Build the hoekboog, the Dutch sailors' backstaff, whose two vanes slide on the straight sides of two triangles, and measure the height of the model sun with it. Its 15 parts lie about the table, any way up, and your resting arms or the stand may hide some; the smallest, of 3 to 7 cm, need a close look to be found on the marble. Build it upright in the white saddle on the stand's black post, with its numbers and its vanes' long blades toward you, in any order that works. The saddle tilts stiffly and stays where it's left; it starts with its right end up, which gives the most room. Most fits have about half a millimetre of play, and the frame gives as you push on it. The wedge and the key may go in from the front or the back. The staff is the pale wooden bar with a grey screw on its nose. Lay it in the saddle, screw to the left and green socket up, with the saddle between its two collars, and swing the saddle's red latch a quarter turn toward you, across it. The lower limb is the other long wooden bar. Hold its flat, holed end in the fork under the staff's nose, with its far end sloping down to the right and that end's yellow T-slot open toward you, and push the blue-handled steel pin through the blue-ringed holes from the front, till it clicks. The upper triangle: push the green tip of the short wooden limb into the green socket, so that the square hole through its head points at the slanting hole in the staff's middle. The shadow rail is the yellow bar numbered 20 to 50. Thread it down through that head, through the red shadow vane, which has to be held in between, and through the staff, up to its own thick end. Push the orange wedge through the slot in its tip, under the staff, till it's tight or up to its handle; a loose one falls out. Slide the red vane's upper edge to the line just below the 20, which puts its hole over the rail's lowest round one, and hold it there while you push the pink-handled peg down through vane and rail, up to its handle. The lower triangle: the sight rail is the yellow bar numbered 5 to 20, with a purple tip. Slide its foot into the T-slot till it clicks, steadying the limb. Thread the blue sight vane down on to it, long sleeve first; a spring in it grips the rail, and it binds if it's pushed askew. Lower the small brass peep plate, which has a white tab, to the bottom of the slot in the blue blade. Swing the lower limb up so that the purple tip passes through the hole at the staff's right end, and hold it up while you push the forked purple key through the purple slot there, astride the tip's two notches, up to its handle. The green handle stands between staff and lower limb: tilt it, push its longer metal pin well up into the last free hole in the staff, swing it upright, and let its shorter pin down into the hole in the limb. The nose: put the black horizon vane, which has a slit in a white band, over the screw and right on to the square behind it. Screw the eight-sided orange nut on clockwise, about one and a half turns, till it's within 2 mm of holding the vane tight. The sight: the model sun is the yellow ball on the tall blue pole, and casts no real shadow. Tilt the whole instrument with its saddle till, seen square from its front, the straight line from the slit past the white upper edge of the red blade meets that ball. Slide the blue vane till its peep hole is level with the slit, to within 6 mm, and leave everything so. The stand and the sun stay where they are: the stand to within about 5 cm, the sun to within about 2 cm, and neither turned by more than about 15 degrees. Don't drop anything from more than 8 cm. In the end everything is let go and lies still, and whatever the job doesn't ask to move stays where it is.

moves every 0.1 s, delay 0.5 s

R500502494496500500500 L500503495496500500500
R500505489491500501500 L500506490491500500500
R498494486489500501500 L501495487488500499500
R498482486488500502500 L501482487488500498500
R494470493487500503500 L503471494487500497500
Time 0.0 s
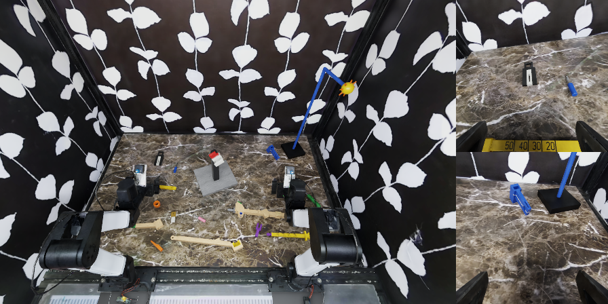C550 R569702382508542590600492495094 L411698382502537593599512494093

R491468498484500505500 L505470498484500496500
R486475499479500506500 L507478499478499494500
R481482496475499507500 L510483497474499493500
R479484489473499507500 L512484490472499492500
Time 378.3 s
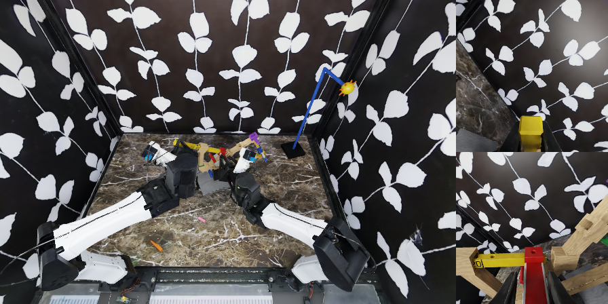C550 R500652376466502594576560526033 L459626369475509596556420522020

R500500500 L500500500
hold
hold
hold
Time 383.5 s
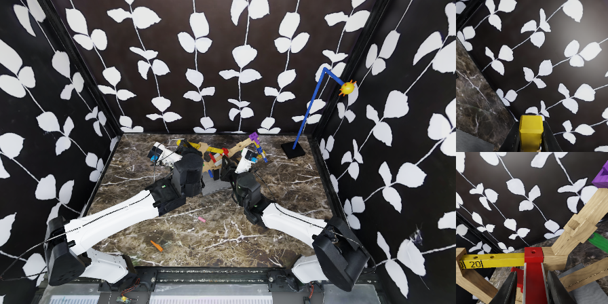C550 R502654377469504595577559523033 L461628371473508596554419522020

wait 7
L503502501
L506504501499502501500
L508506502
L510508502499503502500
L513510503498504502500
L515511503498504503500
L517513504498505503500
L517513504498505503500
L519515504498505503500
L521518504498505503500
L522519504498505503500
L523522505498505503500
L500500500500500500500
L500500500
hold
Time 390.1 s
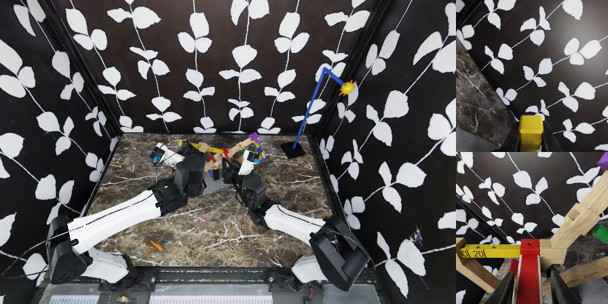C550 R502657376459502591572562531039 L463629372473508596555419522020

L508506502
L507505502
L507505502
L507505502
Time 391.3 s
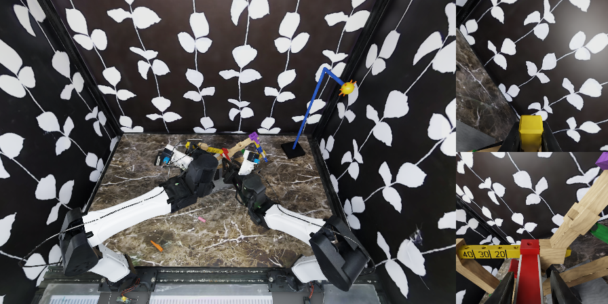C550 R502657376459502591572562531039 L468634374471511595554419525020

L504502501
L504502501
L504502501
L504502501
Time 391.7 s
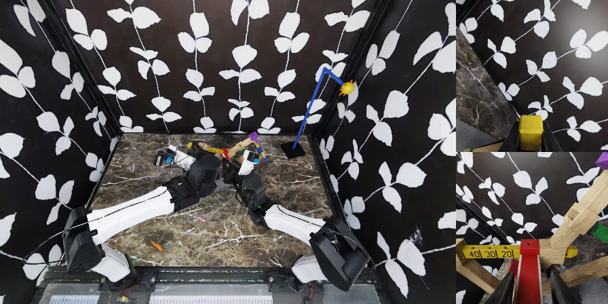C550 R502657376459502591572562531039 L469635374471511595553419525020

L503502501
L503502501
L502502500
L502502500
L502503500
L502502500
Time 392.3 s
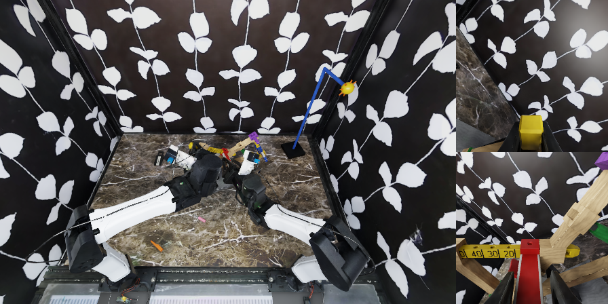C550 R502657376459502591572562531039 L470635375471511595554420526020

L502502500
L502502500
L502502500
L502502500
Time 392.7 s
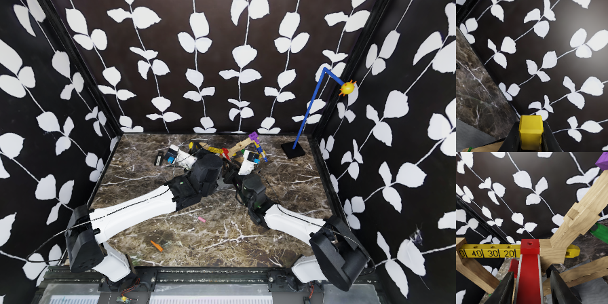C550 R502657376459502591572562531039 L470635375470511595554420526020

L502502500
L502502500
L502501500
L502501500
L501502500
L501502500
L501501500
L501501500
L501501500
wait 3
L501500500500501500514
L501500500500500500506
L496499499
L491498500501496501495
L492497500502496500500
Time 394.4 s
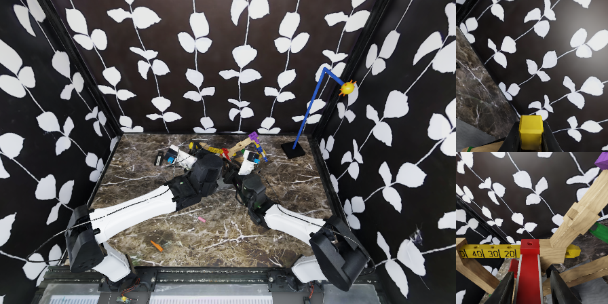C550 R502657376459502591572562531039 L470635375471511595554420526020

L493496500502496500500
L493496500502496500500
L494497500501497500507
L494497500501497500507
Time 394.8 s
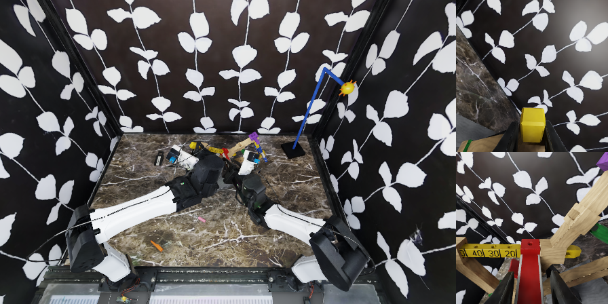C550 R502657376459502591572562531039 L472636374475513596555420525026

L495497500
L495498499
L496498499
L497499499
L498499500
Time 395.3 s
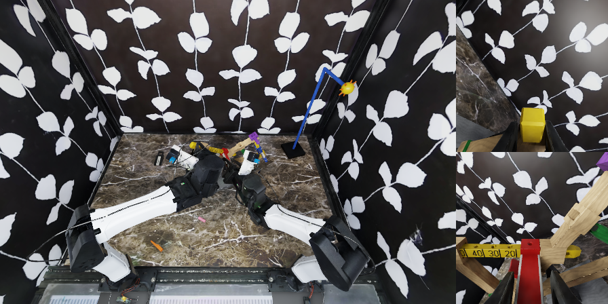C550 R502657376459502591572562531039 L472636375474512596554419525030

hold
hold
hold
hold
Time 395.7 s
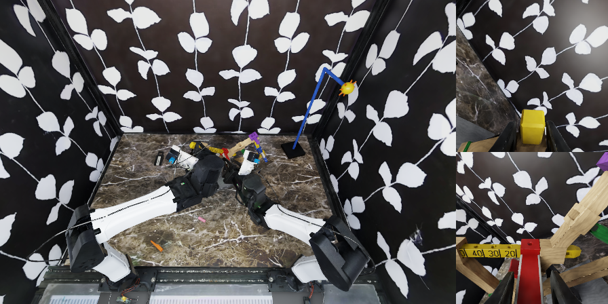C550 R502657376459502591572562531039 L472636374473512596554419525032

hold
R501497501500501500488
R502495501500501501488
R498491500500501501494
R493487497
R494489498
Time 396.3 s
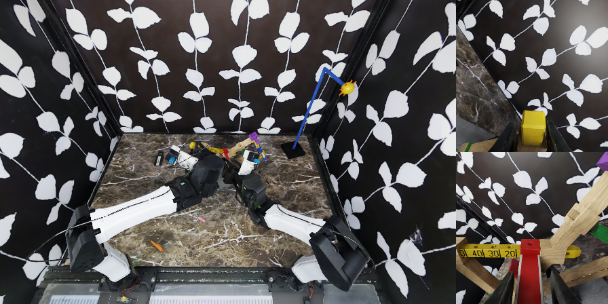C550 R502657376459502591572562531039 L471636374472511595554419525032

R496494497
R498498498
R498498498
R499498498
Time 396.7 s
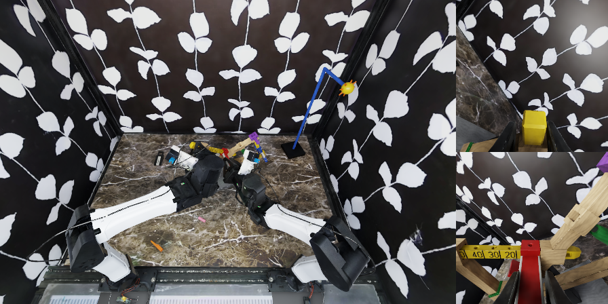C550 R502656377459502591572562531028 L471636374472512595554420525032

R499499499
hold
hold
hold
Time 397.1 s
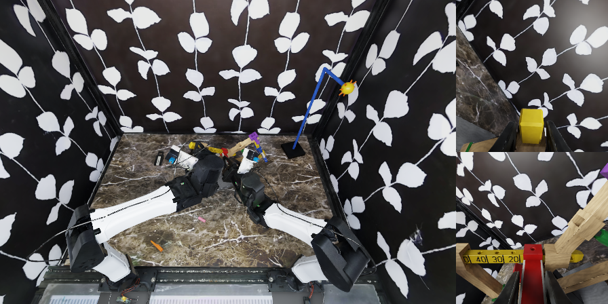C550 R502655377461502592573562530028 L471636374472511595554420525032

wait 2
R497498497503501502500
R495497496505503503500
R495498496505503503500
R498502499504503502500
R501508502
R502510502
R501511502
R502513502499501497500
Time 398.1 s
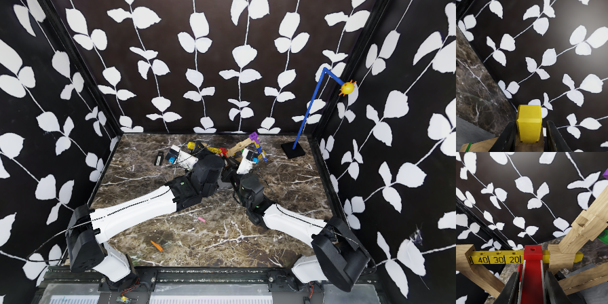C550 R500653376461499592571563531028 L471636374472511595554420525032

R502514502499501497500
R502513502498501497500
R502511502499501497500
R502511502499501497500
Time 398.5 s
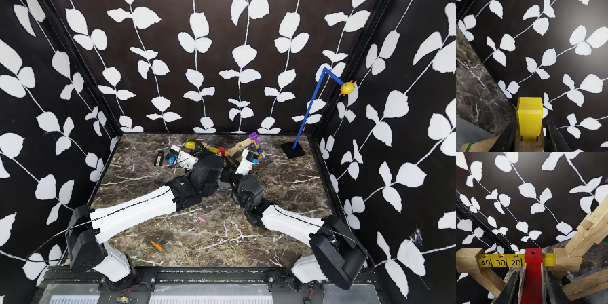C550 R500651375463495593570564532028 L471636374472511595554420525032

R502511502499501497500
R501511502499501497500
R501510502
R501506502
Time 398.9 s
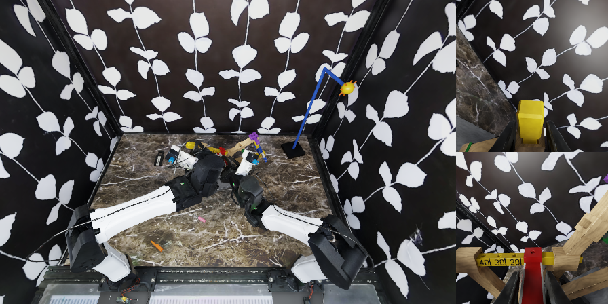C550 R500652375463495593570564531028 L471636374472511595554420525032

R502503501
hold
hold
hold
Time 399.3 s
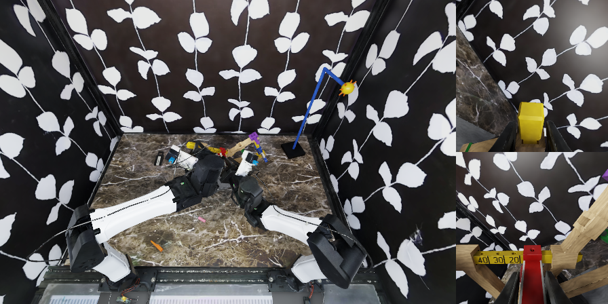C550 R500653376463496593571563531028 L471636374472511595554420525032

hold
R497496499
R494493498501499501500
R495494499
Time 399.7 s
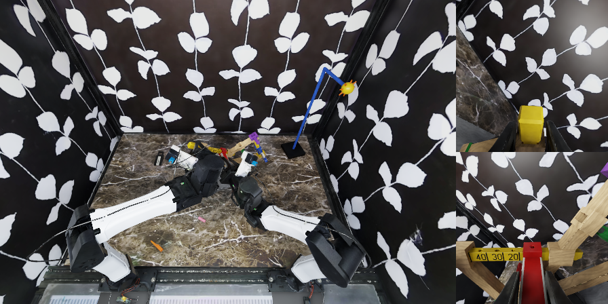C550 R500655376464497593572562530028 L471636374472511595554420525032

R495494499
R496495500
R496495500
R497496500
R497496500501500501500
R498496500
R498497500
R497496500
R497496499
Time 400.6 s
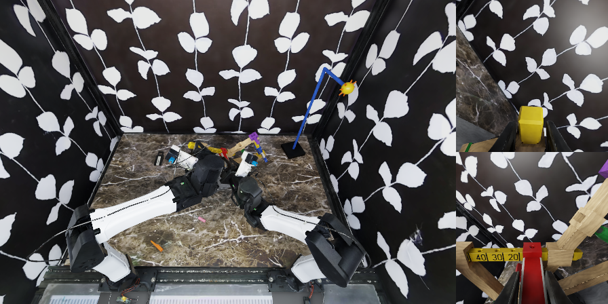C550 R500655376464497593572562530028 L471636374472511595554420525032

R497496499
R497496499
R497496499
R497496500
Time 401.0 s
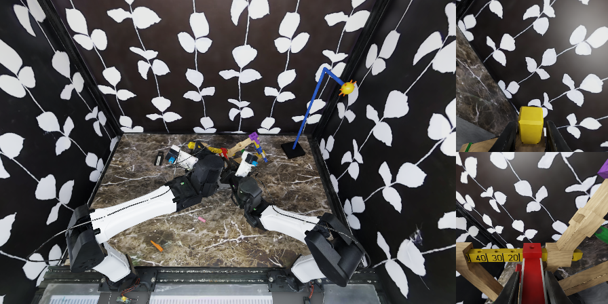C550 R501655376465496594572562530028 L471636374472511595554420525032

R497496500
R498496500
R498497500
R498497500
R499498500
R499498500
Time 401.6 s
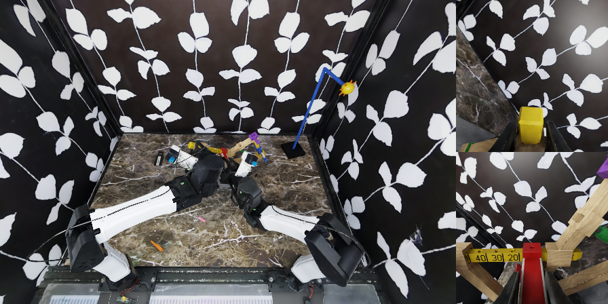C550 R501655376465496594573562529028 L471636374472511595554420525032

hold
hold
hold
R497497499498497500500
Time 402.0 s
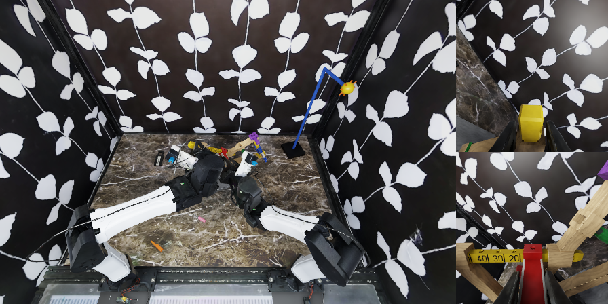C550 R500654376465496594572562529028 L471636374472511595554420525032

R494495498496496499500
R495496498496496499500
R498497497497497500500
R499497497498497501500
R500498497
R501499497
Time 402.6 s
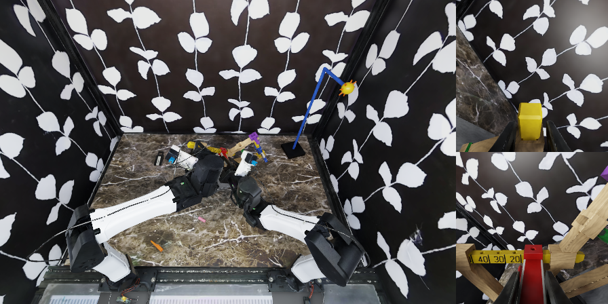C550 R500654376465496594572562530028 L471636374472511595554420525032

R502500498499498501500
R502500497
R502499497
R502500497
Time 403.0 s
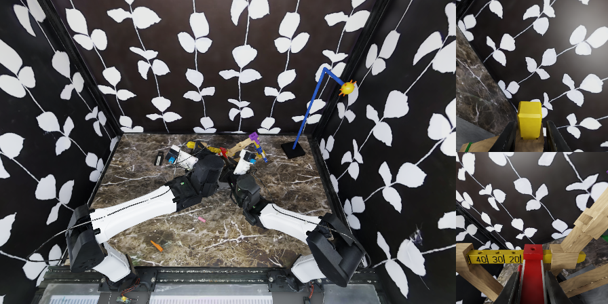C550 R499654377464499593573562529028 L471636374472511595554420525032

R502500497
R502499497
R502500497
R502500498
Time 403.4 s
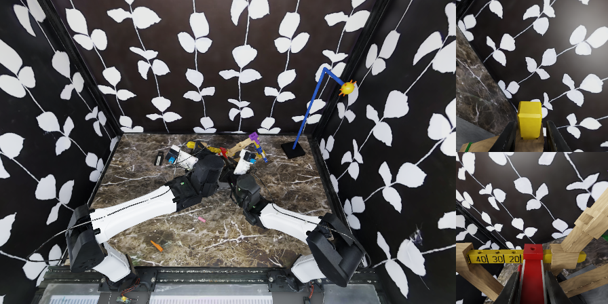C550 R499654377464499593573562529028 L471636374472511595554420525032

R503502500
R503504500
R503504500
R503504501
R502503501
R502502501
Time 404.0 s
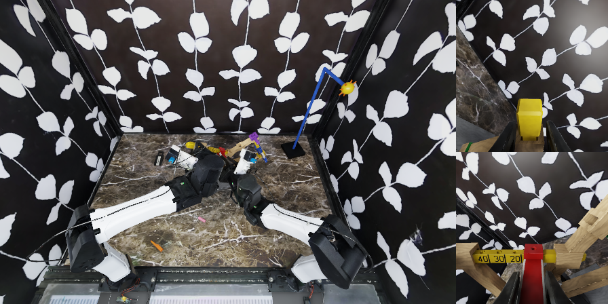C550 R499653376461499592571563531028 L471636374472511595554420525032

R501502501
R502502501
R501502501
R501502501
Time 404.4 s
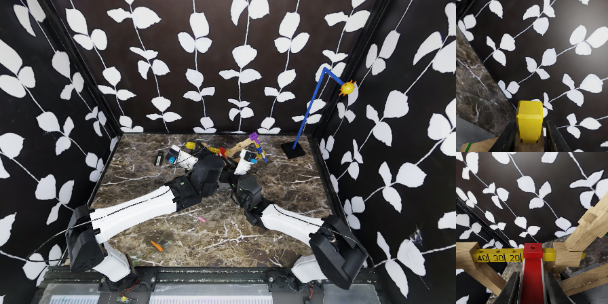C550 R499653375461499592571563531028 L471636374472511595554420525032

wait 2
R500501501499501499515
R500501501499500499515
R500501501499500500507
hold
R499498500
R499498500
R499498500
R499498500
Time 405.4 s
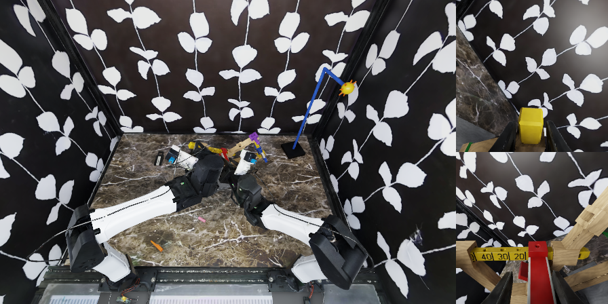C550 R499654376462500592572563530042 L471636374472511595554420525032

R499498500
R499497500
R499497500
R500498500
R500497500
R500497500
R500498500
R500497500
R500498500
R500498500
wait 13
R502500498 L499500497501499500500
R504502495499501499500 L499500493501498501500
R508504487 L502501486501499502500
R511509479498501497500 L503502478500499503500
R509519471495500492494 L508502478498504504500
R505528467492498488495 L510501482496507504500
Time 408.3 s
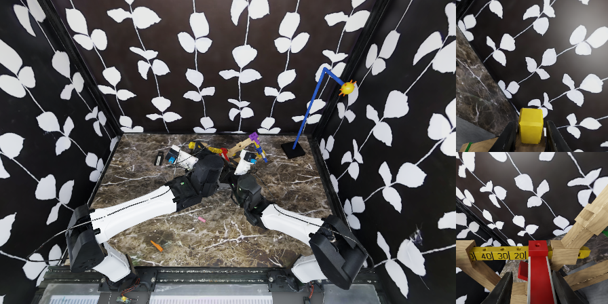C550 R499654376462501592572563529042 L471636374472511595554420525032

R496538466489495480495 L507497495495510503500
R489547466487493474500 L507492505494513502500
R482555461485488466500 L507486512495515502500
R483561458484487460500 L504482516495516502500
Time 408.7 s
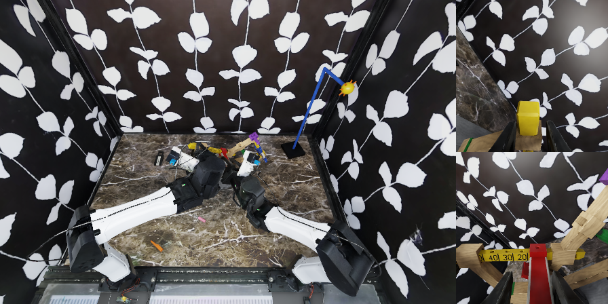C550 R502651372463498593571564530041 L473635372473511596555420525032

R487558452486484456500 L502481516496516503500
R490551447488482454500 L503480515497517503500
R492549451489479454500 L502477517499517502500
R494550458489477455500 L501474520501516501500
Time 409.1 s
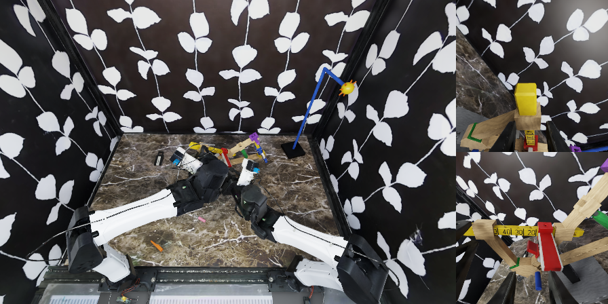C550 R500654361458508590576557531035 L477637371481515597560423523032

R495557470487476455500 L502472521503517501500
R493566476485474455500 L506471519504519501500
R495571479481473456500 L507469516505520501500
R499570480479472458500 L508468510506520503500
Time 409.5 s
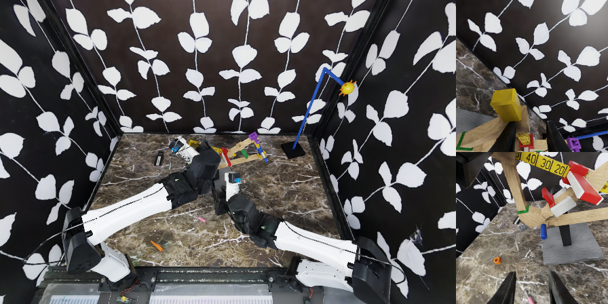C550 R491665347448534579585533541035 L478634376493520598566428519032

R499565482476473462500 L507464507508520503500
R498563483474473464500 L505461505510520504500
R493561486474476469500 L504457502512521505500
R492559488474478472500 L503452499514522506500
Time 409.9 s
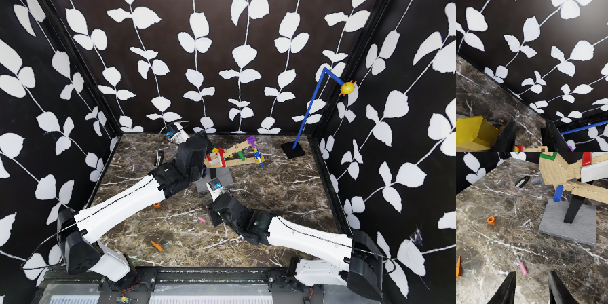C550 R486675339450560563581507558035 L476629384505521598570429511032

R494549492480485479500 L503445495518526508500
R497538495485490484500 L502441492522529510500
R505526492490494489500 L497451490524531514500
R509518491492496492500 L495462488526533519500
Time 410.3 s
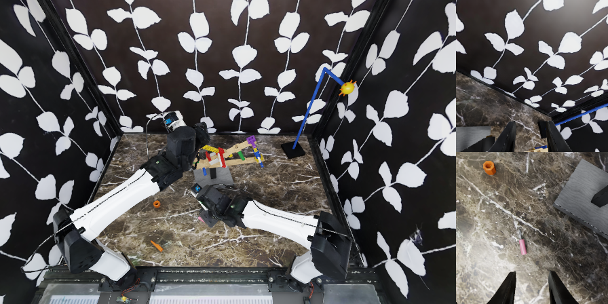C550 R480690339462584538566495575035 L476624389520519596575433497032

R512516490493497492500 L490488488524534523500
R512516491494498493500 L487512488521533525500
R511516491494498493500 L484532485519533525500
R511516491494498493500 L483539481518533524500
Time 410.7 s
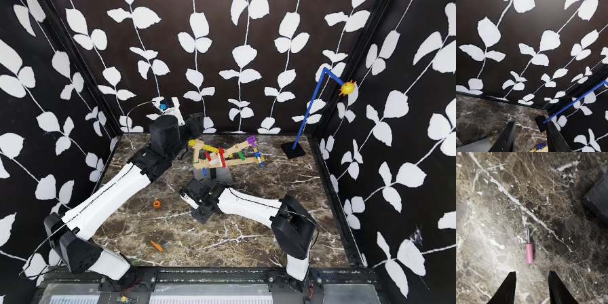C550 R473701341472594521555498584035 L474615392539511592578442474032

R510515492495499493500 L480536471520534521500
R508512494496499495500 L477530463523535518500
R504506497498500497500 L472527454526536514500
R502502498 L469526449527536510500
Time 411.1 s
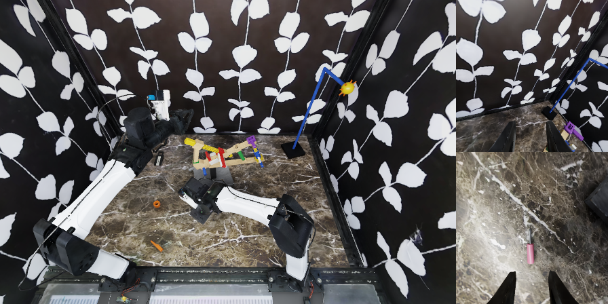C550 R473701340473594519553498585035 L466615394559508580577465447032

L468524447525532506500
L469521449523528504500
L477513459518519502500
L483507471512512501500
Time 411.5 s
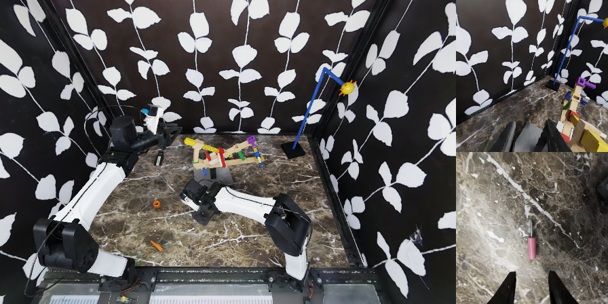C550 R475705339478596515552499585035 L454632392576515563565486425032

L495501479508508500500
L502497484505506500500
L505498487503505499500
L505497489502504499500
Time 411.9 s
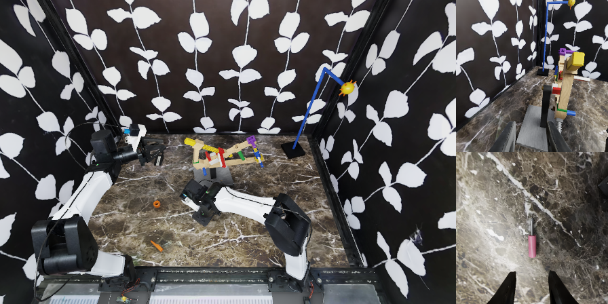C550 R476705338478597514552499585035 L439644382587511547547502412032

L504497489502503499500
L504497490502503499500
L503497492
L502497496
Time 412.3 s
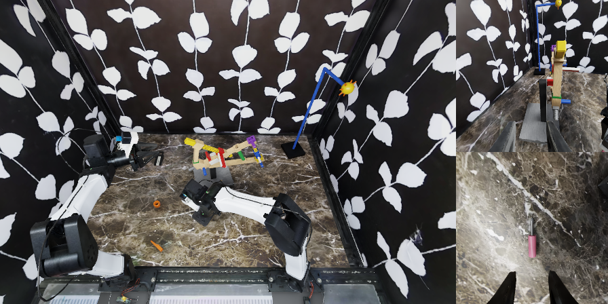C550 R476705338478597514552499585035 L435645378590508543542509410032

L501499498
hold
hold
hold
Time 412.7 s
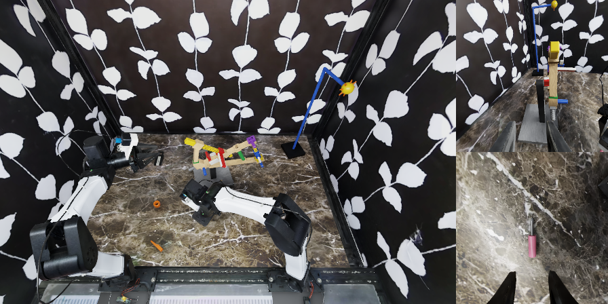C550 R476705338478597514552499585035 L436645376591507541540511409032

hold
R494503504502500504500
R488506508504499507500
R488515508505499508500
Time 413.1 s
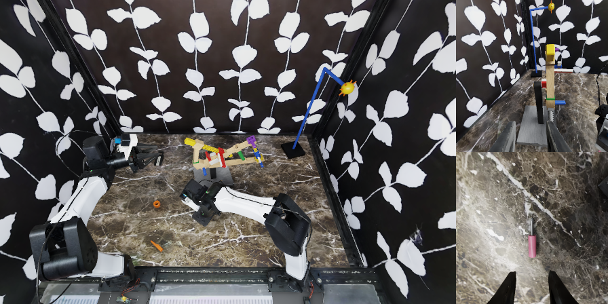C550 R476705338478597514552499585035 L436644375591506540539511409032

R489518507505499508500
R491518506504499507500
R491514506503499505500
R491509506502499504500
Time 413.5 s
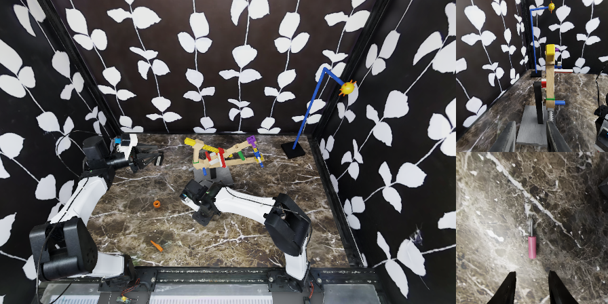C550 R475706339478596515552499585035 L436644375591506540539511409032

R493507504
R497508502501499501500
R498507501
R499508501500499500500
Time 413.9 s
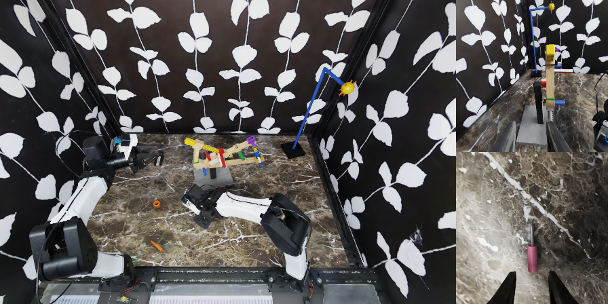C550 R475713339474595517552499585035 L436644375591506540539511409032

R500508500499499499500
R500507500
R500504500
hold
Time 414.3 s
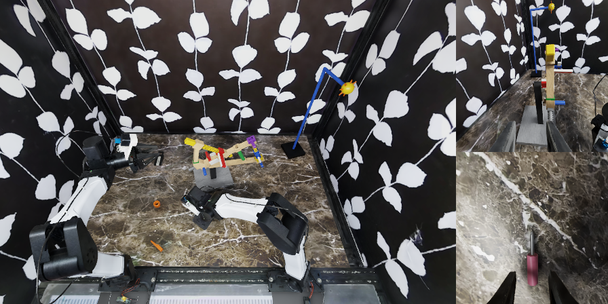C550 R473716340472594518552499585035 L436644375591506540539511409032

hold
hold
R499500501500499500465
R499500501500499500465
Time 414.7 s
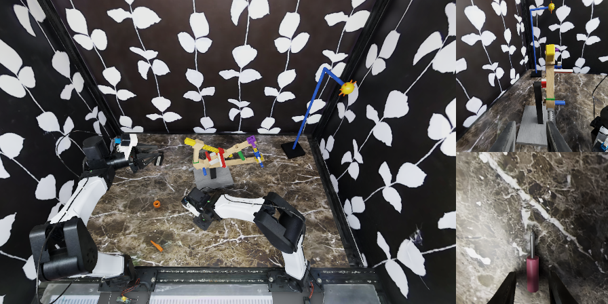C550 R474718340474595517552499585035 L436644375591506540539511409032

R499500500500499500488
R499500500500500500491
R499500500500500501491
R499500500500500501491
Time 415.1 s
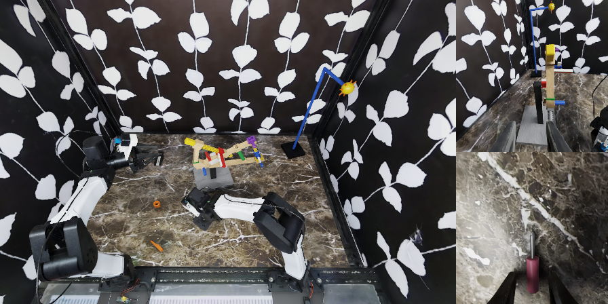C550 R474718340474595517552499585024 L436644375591506540539511409032

hold
hold
hold
hold
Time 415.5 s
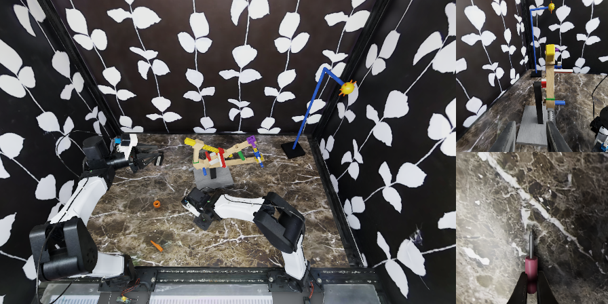C550 R474718340474595517552499585011 L436644375591506540539511409032

hold
hold
hold
R503497498499500498491
